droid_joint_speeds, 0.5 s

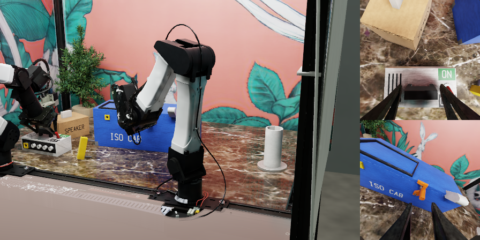R joints 65 82 29 32 54 -5, 266 -61 131, 96 12 -25, 22 -88 42, 36. L joints -8 45 27 -42 0 -2, 204 292 71, 49 -3 -87, -4 -100 1, 74. Camera -973 -642 518, 90 34 -27, 35 -94 0

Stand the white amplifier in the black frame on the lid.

[0.00, 0.00, 0.00, 0.00, 0.00, 0.00, 0.61, 0.00, 0.00, 0.00, 0.00, 0.00, 0.00, 0.87]
